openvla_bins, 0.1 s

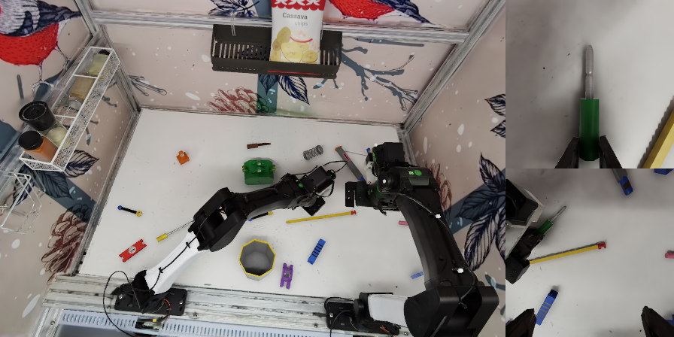R 321 93 819, 1 28 96, 100 8 -3, 89. L 209 116 1007, 37 22 90, 64 64 -42, 15. Camera 935, 1 -53 -85

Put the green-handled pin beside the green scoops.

128 128 128 128 128 128 255 128 128 128 128 128 128 0
